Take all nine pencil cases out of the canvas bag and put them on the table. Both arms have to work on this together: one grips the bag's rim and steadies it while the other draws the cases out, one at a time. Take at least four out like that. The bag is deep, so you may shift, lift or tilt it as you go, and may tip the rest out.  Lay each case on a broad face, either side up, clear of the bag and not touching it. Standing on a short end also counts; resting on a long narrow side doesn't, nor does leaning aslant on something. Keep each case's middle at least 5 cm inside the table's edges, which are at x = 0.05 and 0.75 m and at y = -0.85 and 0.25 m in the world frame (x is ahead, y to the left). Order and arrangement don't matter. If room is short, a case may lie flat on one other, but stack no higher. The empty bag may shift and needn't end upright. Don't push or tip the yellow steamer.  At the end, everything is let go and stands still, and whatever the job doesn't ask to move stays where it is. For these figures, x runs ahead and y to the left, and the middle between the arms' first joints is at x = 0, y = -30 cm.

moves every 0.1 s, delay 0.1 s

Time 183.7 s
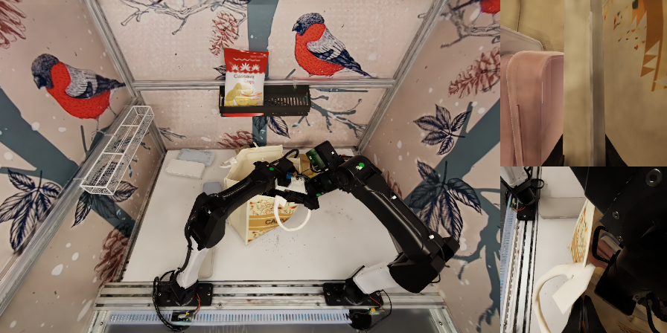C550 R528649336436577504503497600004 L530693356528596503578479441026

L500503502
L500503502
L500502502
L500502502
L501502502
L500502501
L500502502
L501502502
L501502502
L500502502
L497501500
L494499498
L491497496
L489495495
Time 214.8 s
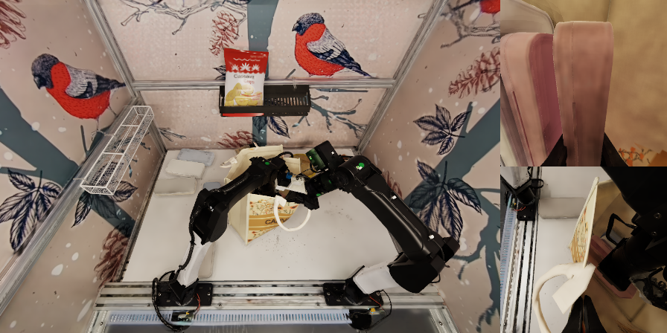C550 R528649336436577504503497600004 L519695358517598493566483427027

L489431520511483485500
L489437521509483487500
L489438522507484487500
L488436519507485488500
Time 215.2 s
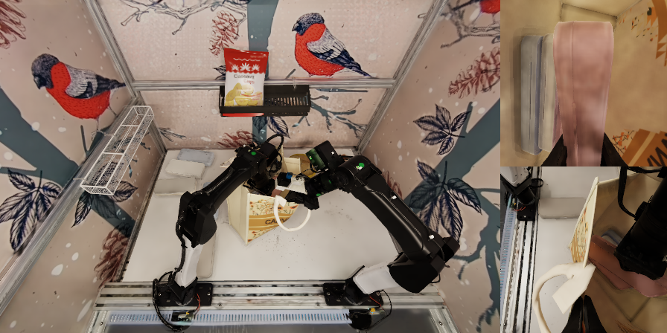C550 R528649336436577504503497600004 L516679365528596507574483435027

L487435516506486488500
L489437509507487487500
L490442504507488487500
L492446497508487487500
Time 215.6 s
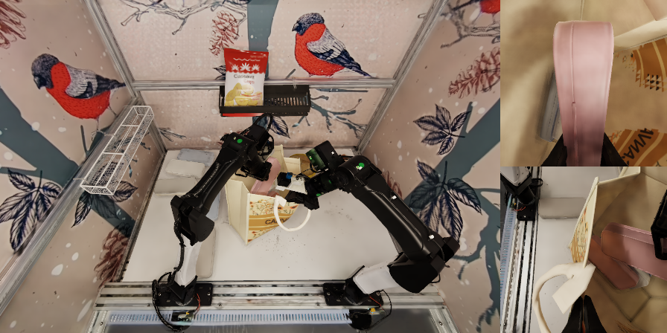C550 R528649336436577504503497600004 L512662371536591519581480444027

L492436494513487485500
L493424493517485484500
L494420495520483484500
L496425502521481484500
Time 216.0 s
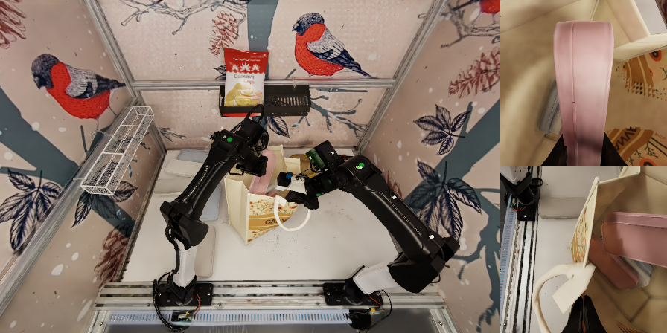C550 R528649336436577504503497600004 L510653370540588527585476452027

L500430507522481484500
L496431514524481484500
L491429519526480483500
L481425522528479484500
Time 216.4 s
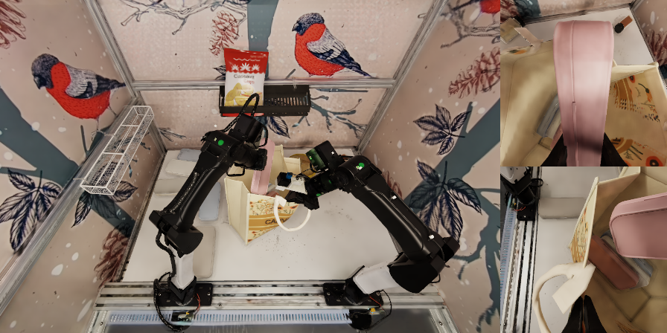C550 R528649336436577504503497600004 L509638370541578547590475464027

L473423523528479484500
L459423525528480484500
L467438519522485487500
L456438521523485487500
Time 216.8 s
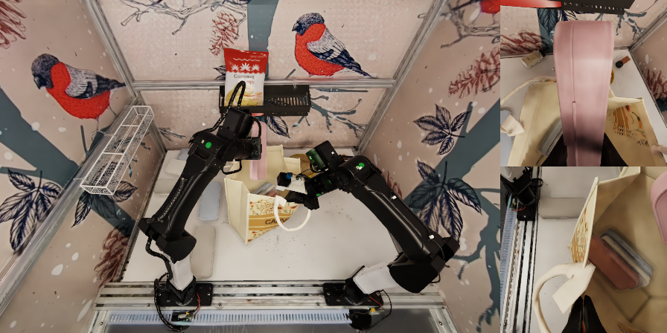C550 R528649336436577504503497600004 L504626375539565565592473472027

L457444516520487487500
L453449514519488486500
L452450511518489485500
L466453506517493487500
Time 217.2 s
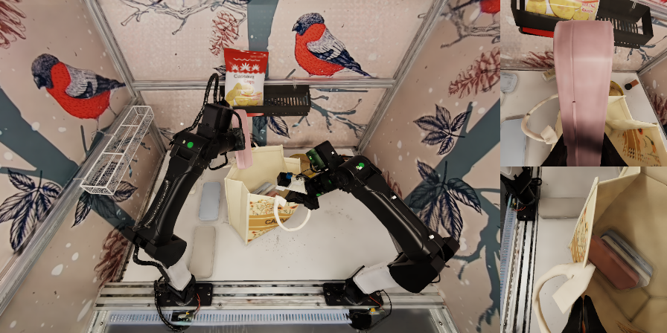C550 R528649336436577504503497600004 L488619382531556577594469485027

L469458503516494486500
L467465501515494486500
L461472500513493485500
L467467500514494487500
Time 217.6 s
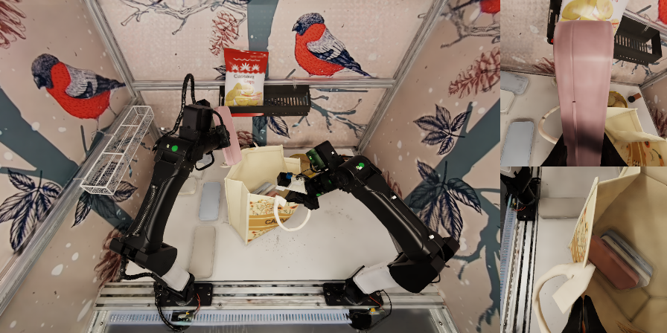C550 R528649336436577504503497600004 L476618384527552581593463493027

L473471498514494487500
L476479496514495486500
L472490494512494486500
L476483495513495488500
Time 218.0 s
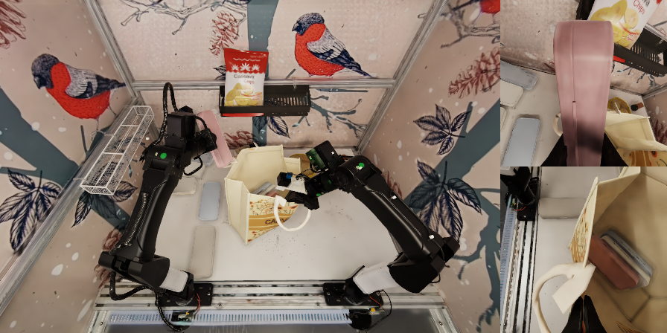C550 R528649336436577504503497600004 L465623383524551583590456501027

L479482496514494487500
L483484495514494487500
L480494493512493486500
L483487495513494488500
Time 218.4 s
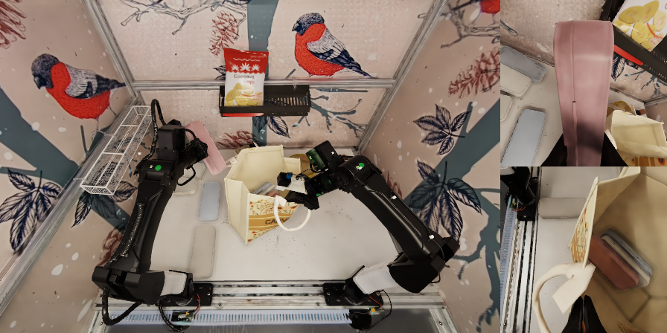C550 R528649336436577504503497600004 L457630381521550584586450509027

L482487497513493488500
L482488497513493487500
L479493496512492487500
L478497496511491486500
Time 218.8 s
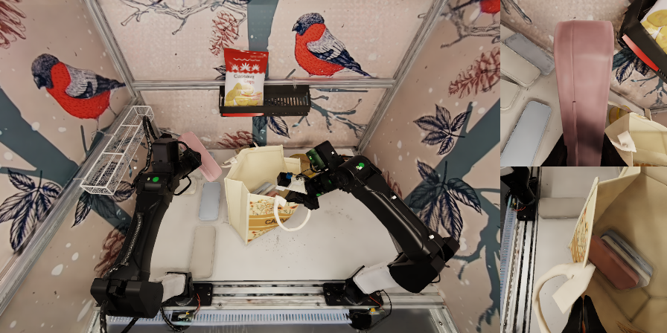C550 R528649336436577504503497600004 L450640379518551584580442518027

L479497498511490486500
L482494500512491487500
L481495502512490487500
L480496503512490487500
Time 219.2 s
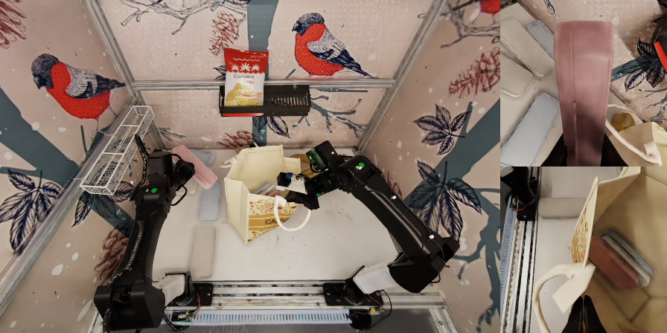C550 R528649336436577504503497600004 L442652376513553584568434532027

L478499503512489487500
L477501503512488487500
L477500504512488487500
L476499505512488488500
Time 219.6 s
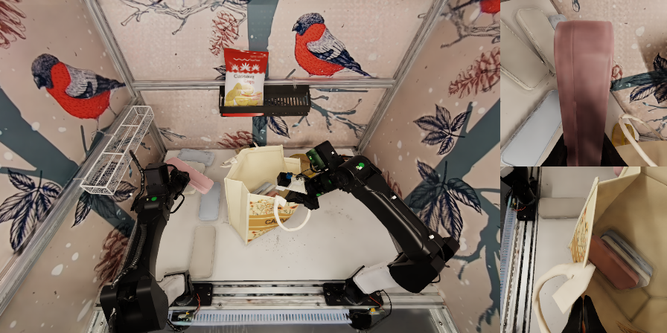C550 R528649336436577504503497600004 L435663374509555583556428542027

L484486508513492492500
L483487508513492492500
L480492509512492491500
L473503507510490490500
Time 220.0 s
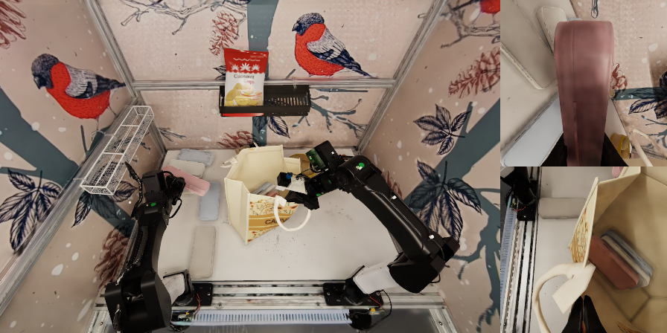C550 R528649336436577504503497600004 L428672373504555583541423549027

L479500507509492492500
L479499508509493492500
L475497508510493492500
L468502507509491491500
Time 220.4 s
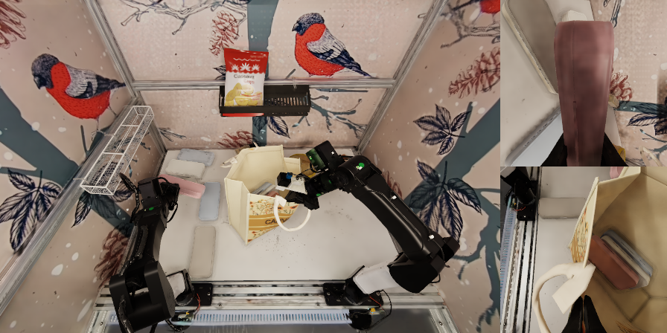C550 R528649336436577504503497600004 L421680372501557582527421555027

L475500507509493493500
L479502507509494494500
L480504507509494494500
L475510505509492494500
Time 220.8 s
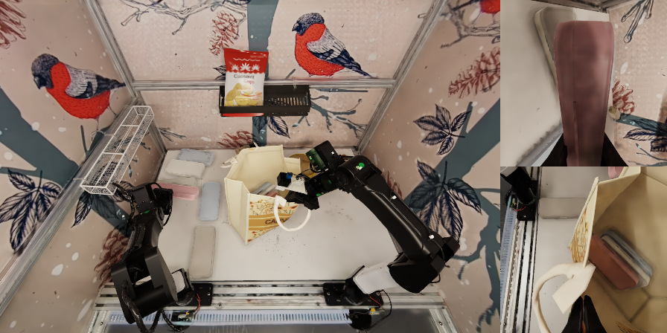C550 R528649336436577504503497600004 L413689371498559580513420559027

L479504506509494496500
L481505506509497496500
L482502507510499497500
L481504506510500497500
